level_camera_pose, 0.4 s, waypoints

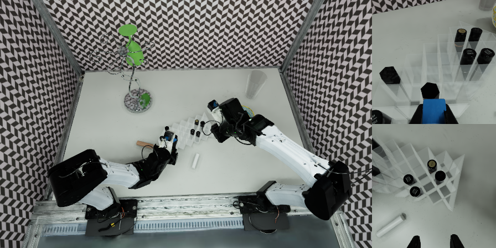R 122 769 426, -34 83 45, 80 0 60, 30. L -53 851 404, 36 39 85, 92 1 -40, 18. Camera 933, 0 86 50, 100 0 0
R530692356466583545580500560030 L487713351536539585592501460018

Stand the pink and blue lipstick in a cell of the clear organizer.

R530691356467583546577495563030 L487713351536539585592501460029
